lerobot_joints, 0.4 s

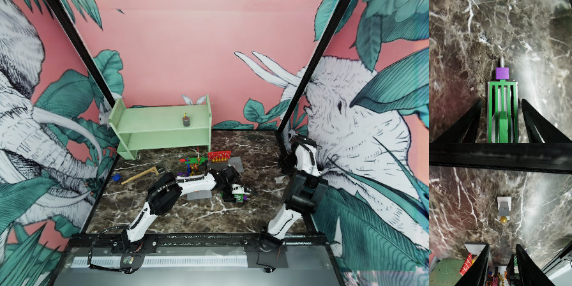R joints -25 105 90 -74 -6 62, 321 -428 128, 5 9 -99, -100 -6 -6, 39. L joints -60 131 98 -30 18 35, 223 -185 20, -8 -53 -85, -99 15 0, 63. Camera -106 -46 891, 63 -2 -77, -1 -100 2
{"right_j1.pos": -24.5, "right_j2.pos": 104.5, "right_j3.pos": 90.2, "right_j4.pos": -74.1, "right_j5.pos": -6.3, "right_j6.pos": 62.5, "right_grip.pos": 42, "left_j1.pos": -59.9, "left_j2.pos": 131.5, "left_j3.pos": 97.9, "left_j4.pos": -30.3, "left_j5.pos": 18.3, "left_j6.pos": 35.2, "left_grip.pos": 68}

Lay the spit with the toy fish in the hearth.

{"right_j1.pos": -25.8, "right_j2.pos": 108.2, "right_j3.pos": 93.6, "right_j4.pos": -74.8, "right_j5.pos": -1.4, "right_j6.pos": 58.1, "right_grip.pos": 43, "left_j1.pos": -60.0, "left_j2.pos": 131.8, "left_j3.pos": 98.6, "left_j4.pos": -30.7, "left_j5.pos": 18.5, "left_j6.pos": 34.8, "left_grip.pos": 68}
